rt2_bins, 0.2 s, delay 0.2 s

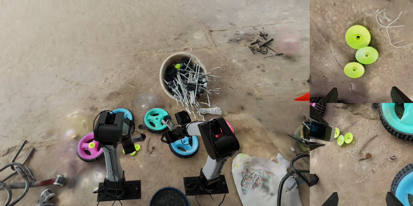R 270 -43 195, 13 57 -81, 52 -74 -43, 62. L 262 190 93, 2 1 -100, -94 -34 -2, 69. Camera -130 34 1160, 56 -2 -83, -6 -100 -1

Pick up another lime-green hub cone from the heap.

0 128 128 128 128 128 128 90 127 124 109 128 129 128 67
